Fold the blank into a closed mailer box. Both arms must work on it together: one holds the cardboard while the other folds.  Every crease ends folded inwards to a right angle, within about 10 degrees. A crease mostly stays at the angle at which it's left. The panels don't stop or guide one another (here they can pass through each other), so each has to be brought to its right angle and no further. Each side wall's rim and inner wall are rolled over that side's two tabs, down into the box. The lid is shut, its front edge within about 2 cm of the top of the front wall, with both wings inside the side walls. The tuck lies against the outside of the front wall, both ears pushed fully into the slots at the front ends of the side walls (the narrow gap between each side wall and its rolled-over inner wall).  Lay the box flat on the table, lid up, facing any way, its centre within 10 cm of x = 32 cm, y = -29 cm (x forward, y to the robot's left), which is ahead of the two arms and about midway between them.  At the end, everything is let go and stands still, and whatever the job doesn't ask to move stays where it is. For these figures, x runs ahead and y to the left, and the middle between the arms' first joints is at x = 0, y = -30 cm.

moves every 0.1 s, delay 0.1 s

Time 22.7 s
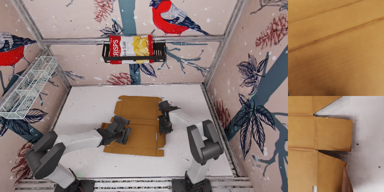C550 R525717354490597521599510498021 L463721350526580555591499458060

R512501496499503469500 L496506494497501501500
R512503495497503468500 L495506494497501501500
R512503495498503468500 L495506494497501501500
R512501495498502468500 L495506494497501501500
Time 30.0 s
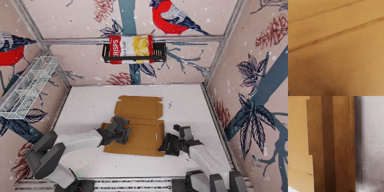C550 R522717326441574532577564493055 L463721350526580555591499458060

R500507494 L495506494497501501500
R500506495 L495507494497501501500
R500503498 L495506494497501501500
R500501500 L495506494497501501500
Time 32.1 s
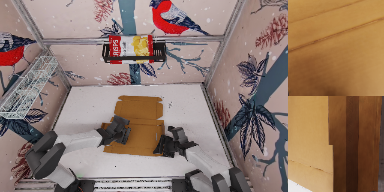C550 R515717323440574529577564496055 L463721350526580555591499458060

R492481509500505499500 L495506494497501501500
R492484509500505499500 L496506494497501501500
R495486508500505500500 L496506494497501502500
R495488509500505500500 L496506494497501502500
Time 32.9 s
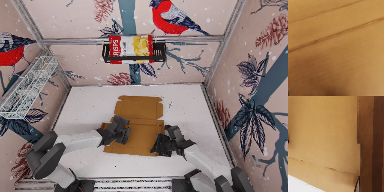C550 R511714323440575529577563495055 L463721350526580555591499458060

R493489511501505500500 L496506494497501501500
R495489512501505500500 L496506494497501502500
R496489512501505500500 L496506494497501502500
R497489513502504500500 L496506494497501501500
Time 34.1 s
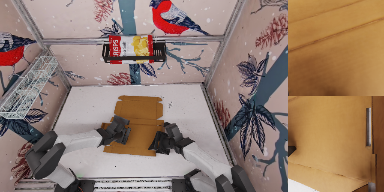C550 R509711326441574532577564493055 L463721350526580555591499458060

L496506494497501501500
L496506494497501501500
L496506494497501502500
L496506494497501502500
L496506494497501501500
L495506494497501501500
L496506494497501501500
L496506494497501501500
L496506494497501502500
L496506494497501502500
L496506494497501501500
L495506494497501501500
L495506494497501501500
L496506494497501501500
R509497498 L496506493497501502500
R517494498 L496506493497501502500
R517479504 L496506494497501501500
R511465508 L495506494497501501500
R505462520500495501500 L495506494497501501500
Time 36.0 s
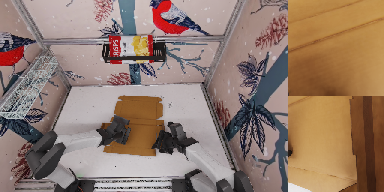C550 R514709327443576533577563490055 L463721350526580555591499458060

R505466529500495501500 L496506494497501501500
R509479532497495500500 L496506493497501502500
R507491517496495500500 L496506494497501502500
R506495519497494501500 L496506494497501501500
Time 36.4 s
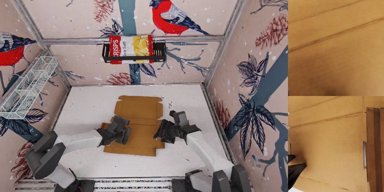C550 R516699339444575534577563490055 L463721350526580555591499458060

R506497524498494502500 L495506494497501501500
R508497537498495502500 L496506494497501501500
R506496531501496502500 L496506493497501502500
R505495531501495502500 L496506494497501502500
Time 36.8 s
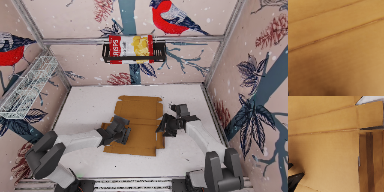C550 R519699346443577531578562489055 L463721350526580555591499458060

R505495532501494502500 L495506494497501501500
R508496542500495502500 L495506494497501501500
R507497532501496502500 L496506494497501501500
R506498529500496502500 L496506493497501502500
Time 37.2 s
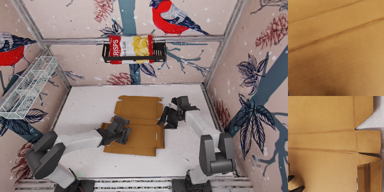C550 R522698360443576530578562490055 L463721350526580555591499458060

R506499530499495502500 L496506493497501502500
R508500540499496502500 L496506494497501501500
R507501531500497502500 L495506494497501501500
R506511524499496502500 L495506494497501501500
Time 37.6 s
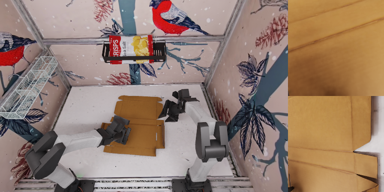C550 R524698369442576529578562491055 L463721350526580555591499458060

R505522520498496503500 L496506494497501501500
R504525520498496503500 L496506493497501502500
R503529514498497502500 L496506493497501502500
R500525511501496502500 L496506494497501501500
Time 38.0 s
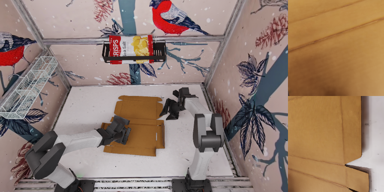C550 R527703376442577526578562490055 L463721350526580555591499458060

R498515511504496502500 L495506494497501501500
R498516512505497503500 L495506494497501501500
R498517510504497503500 L496506494497501501500
R498517509504497503500 L496506493497501502500
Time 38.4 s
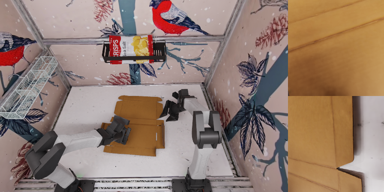C550 R527709377442578523578562490055 L463721350526580555591499458060

R498520506502498502500 L496506494497501502500
R499519504502498502500 L496506494497501501500
R499518503502498502500 L495506494497501501500
R499518502502498502500 L495506494497501501500
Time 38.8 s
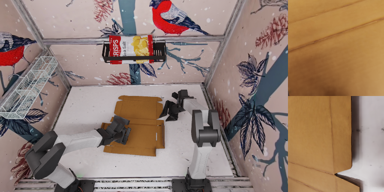C550 R527711378441577524578562491055 L463721350526580555591499458060

R499519502501498502500 L496506494497501501500
R499518502501498502500 L496506493497501502500
R499518502 L496506493497501502500
R499516501501498502500 L496506494497501502500
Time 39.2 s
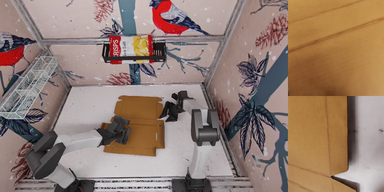C550 R527714378441577524578562491055 L463721350526580555591499458060

R499515501502498502500 L495506494497501501500
R499514501502499502500 L495506494497501501500
R499512501 L496506494497501501500
R499511501 L496506493497501502500
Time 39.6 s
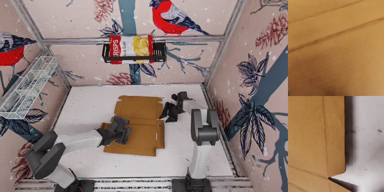C550 R527716378441577524578562491055 L463721350526580555591499458060

R499509502 L496506493497501502500
R499509502 L495506494497501501500
R499508501 L495506494497501501500
R499506500 L495506494497501501500
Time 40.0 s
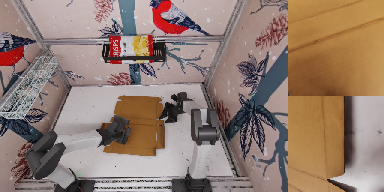C550 R527717379441577525578563492055 L463721350526580555591499458060

R500503500 L496506493497501501500
L496506493497501502500
L496506493497501502500
L495506494497501501500
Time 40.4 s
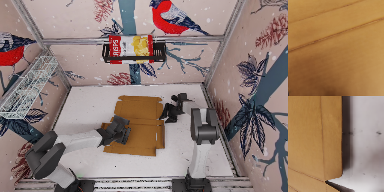C550 R527718379439576525577564493055 L463721350526580555591499458060

L495506494497501501500
L495506494497501501500
R496500500 L496506493497501502500
R493500500 L496506493497501502500
R489500500 L496506494497501501500
R488500501 L495506494497501501500
R485500500 L495506494497501501500
R484500500 L496506493497501501500
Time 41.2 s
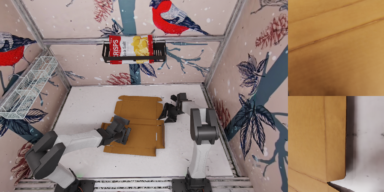C550 R525718379439575525577564495055 L463721350526580555591499458060

R488500500 L496506493497501502500
R491500501498502499500 L496506494497501502500
R495499501498502499500 L495506494497501501500
R497499501498502499500 L495506494497501501500
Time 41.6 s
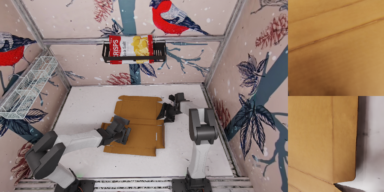C550 R523718379438575525576564495055 L463721350526580555591500458060

R495494501498502499500 L496506494497501501500
R493490501498502499500 L496506493497501502500
R491486502498502499500 L496506493497501502500
R488482502 L496506494497501501500
R487479503 L495506494497501501500
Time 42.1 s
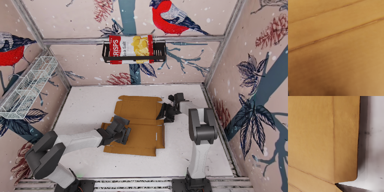C550 R522718379438575524576565495055 L463721350526580555591500458060

R486477504 L495506494497501501500
R487478504499503498500 L496506494497501501500
R489479504500503498500 L496506493497501502500
R490480504500503498500 L496506493497501502500
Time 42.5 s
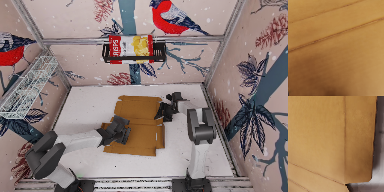C550 R518716379437575523576565495055 L463721350526580555591500458060

R491480505500503498500 L496506494497501501500
R492480506501503498500 L495506494497501501500
R492481506501503498500 L495506494497501501500
R493483505501503497500 L496506494497501502500
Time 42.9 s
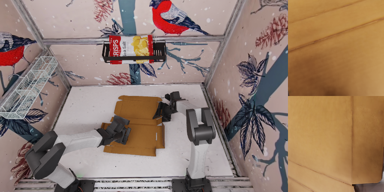C550 R516715379437575522576565494055 L463721350526580555591500458060

R493483505501503497500 L496506493497501502500
R494483506501503498500 L496506494497501501500
R495482506501503498500 L495506494497501501500
R496482506502503498500 L495506494497501501500
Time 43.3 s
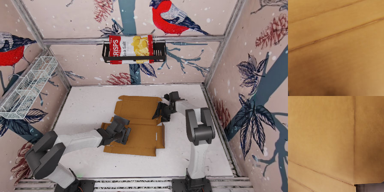C550 R515716378438575522576565494055 L463721350526580555591500458060

R496482506502503498500 L496506493497501502500
R496483506502503498500 L496506493497501502500
R497483506502502499500 L496506494497501501500
R499485504502502499500 L495506494497501501500
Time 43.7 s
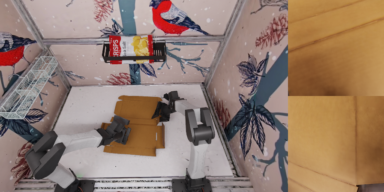C550 R514715379439576522577564492055 L463721350526580555591500458060

R501489502 L495506494497501501500
R501494500 L496506493497501502500
R501501498 L496506493497501502500
R501504498 L496506494497501502500
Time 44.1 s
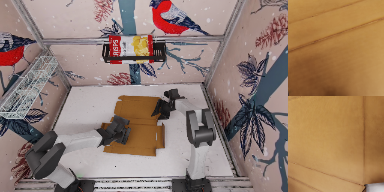C550 R514710380439575525577564493055 L463721350526580555591500458060

R501505498 L495506494497501501500
R500504499 L495506494497501501500
R500504499 L496506494497501501500
R500504499 L496506493497501502500
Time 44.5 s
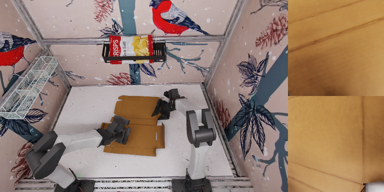C550 R514710380440576525577563492055 L463721350526580555591500458060

R500504499 L496506493497501502500
R500504499 L496506494497501501500
R500504499 L495506494497501501500
R500504499 L495506494497501501500
R500504499 L496506494497501501500
R500504499 L496506493497501502500
R500503499 L496506493497501502500
R500503499 L496506494497501501500
R500503499 L495506494497501501500
R500503499 L495506494497501501500
R499503499 L496506493497501501500
R498503500 L496506493497501502500
R498503500 L496506493497501502500
R499502500 L495506494497501501500
L495506494497501501500
L495506494497501501500
L496506493497501502500
L496506493497501502500
L496506494497501501500
L495506494497501501500
L495506494497501501500
L496506493497501502500
L496506493497501502500
L496506493497501501500
R507497500 L495506494497501501500
R515493499 L495506494497501501500
R522494512 L496506494497501501500
R526495523 L496506493497501502500
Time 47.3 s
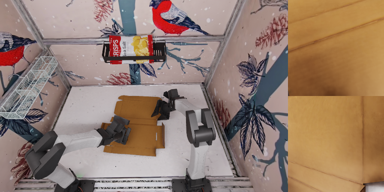C550 R514711380440576524577563492055 L463721350526580555591500458060

R527495535502500501500 L496506493497501502500
R523496535502499501500 L495506494497501501500
R519496527501498502500 L495506494497501501500
R512495516500497502500 L495506494497501501500
